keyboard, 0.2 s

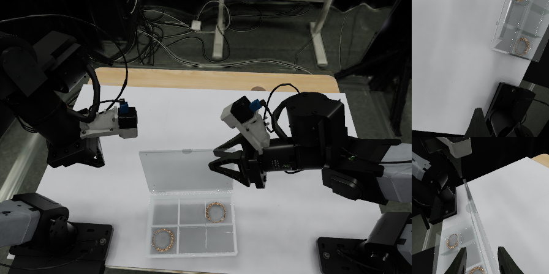R 14 431 224, -92 38 13, 26 32 91, 37. L -212 430 219, 22 97 -11, 29 -18 -94, 0. Camera 579, -2 84 54, 100 2 0

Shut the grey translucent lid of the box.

R> r4 s23 i9 e2 l6 x1
